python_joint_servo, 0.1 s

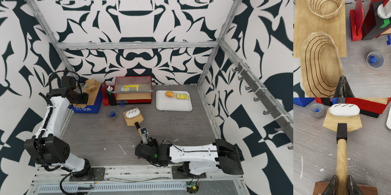R joints 79 70 40 -23 40 42, 161 -38 125, 72 32 -62, 41 -91 1, 19. L joints 7 90 92 -60 2 12, 391 346 242, 54 4 -84, -8 -99 -9, 2. Camera -120 -47 884, 63 -1 -78, -2 -100 0
right.servo_j([1.381, 1.225, 0.696, -0.406, 0.705, 0.729])
right.gripper.move(0.019)
left.servo_j([0.119, 1.563, 1.611, -1.045, 0.028, 0.211])
left.gripper.move(0.002)

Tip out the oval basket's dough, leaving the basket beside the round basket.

right.servo_j([1.456, 1.446, 0.866, -0.580, 0.983, 1.104])
right.gripper.move(0.000)
left.servo_j([0.117, 1.687, 1.672, -0.960, -0.133, 0.253])
left.gripper.move(0.000)
